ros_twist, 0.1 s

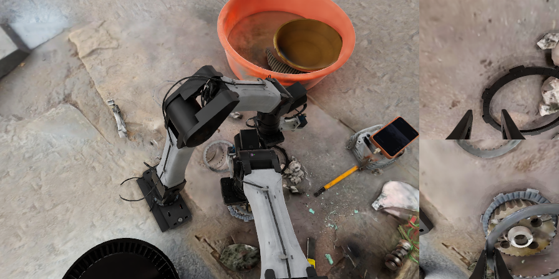R 160 111 81, -11 4 -99, 92 -38 -12, 10. L 355 216 29, 7 -12 -99, -32 -94 10, 34. Camera 14 3 793, 22 37 -90, 86 -52 0

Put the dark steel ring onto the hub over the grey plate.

right_twist: {linear: {x: -0.004, y: 0.000, z: -0.004}, angular: {x: 0.00, y: 0.00, z: 0.00}}
right_gripper: {position: 0.000}
left_twist: {linear: {x: 0.000, y: 0.000, z: 0.000}, angular: {x: 0.00, y: 0.00, z: 0.00}}
left_gripper: {position: 0.034}
